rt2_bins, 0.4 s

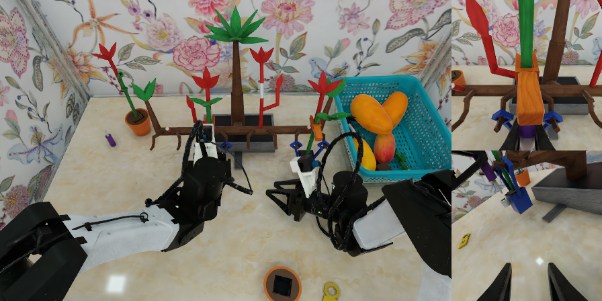R 355 -79 53, 47 85 -24, 75 -53 -40, 35. L 409 80 161, 97 0 -23, 0 -100 0, 16. Camera -2 -1 710, 59 7 -80, 4 -100 -5

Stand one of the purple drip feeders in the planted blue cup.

0 128 128 128 128 128 128 159 129 129 128 128 128 128 255
